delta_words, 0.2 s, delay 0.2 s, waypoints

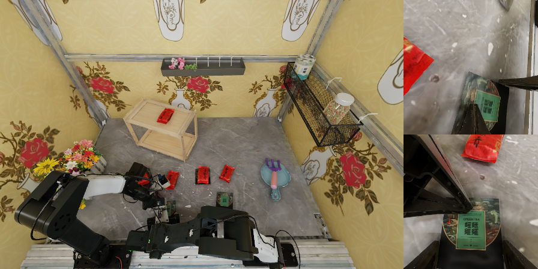R -158 785 196, -8 75 66, 99 -2 14, 78. L -176 781 251, 72 68 -15, 32 -51 -80, 0. Camera 799, 0 77 64, 100 1 0

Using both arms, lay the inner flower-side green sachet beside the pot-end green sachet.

R down 8 tipaway 0 close 6 L left 5 down 10 near 1 tipleft 2
